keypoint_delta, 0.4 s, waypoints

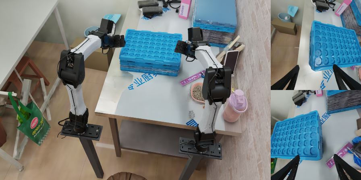R 268 888 956, -9 72 69, 95 28 -16, 87. L -112 887 1018, 32 71 63, 94 -29 -16, 86. Camera 1088, -1 79 61, 100 1 0

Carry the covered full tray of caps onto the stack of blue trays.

done
